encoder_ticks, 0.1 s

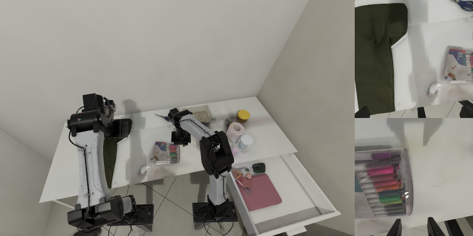R joints 26 110 88 -68 0 29, 322 -46 103, -1 0 -100, -7 -100 0, 29. L joints 14 75 97 -83 6 11, 272 248 321, 48 2 -88, 2 -100 -2, 95. Camera -122 0 883, 64 -3 -77, -3 -100 2
2343,3297,3046,1269,2049,2381,29,2203,2906,3153,1101,2111,2176,95

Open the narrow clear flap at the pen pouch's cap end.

2346,3310,2992,1336,2049,2379,13,2203,2906,3153,1101,2111,2176,95
